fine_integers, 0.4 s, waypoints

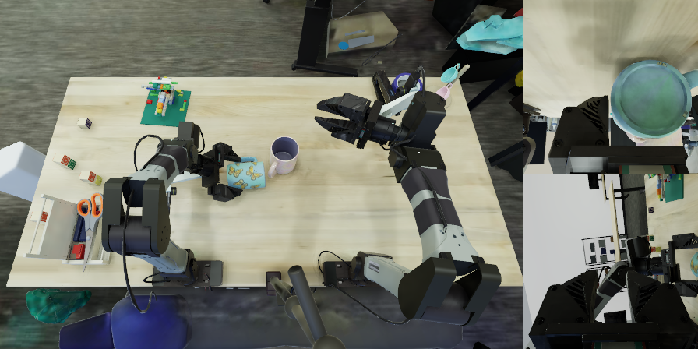R 352 -102 316, 43 90 -12, -9 -8 -99, 35. L 294 116 44, 6 -64 -77, 100 8 1, 93. Camera -14 35 863, 36 0 -93, 0 -100 0
35170,-10199,31561,-16442,4148,-3004,3470,29417,11632,4446,17361,18695,-6218,9251

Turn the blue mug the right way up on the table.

35137,-10195,31618,-16471,4096,-2993,3488,29277,11770,4233,17335,18749,-6513,9300
